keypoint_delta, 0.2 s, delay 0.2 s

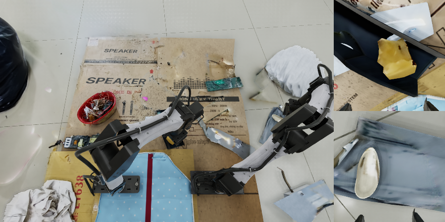R 563 755 291, 2 100 -9, -29 -8 -95, 45. L 12 743 212, -15 99 5, 65 13 -74, 69. Camera 834, -1 92 40, 100 1 0

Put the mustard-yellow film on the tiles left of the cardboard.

R445443495486495530555503519 L508503501498501510502498500
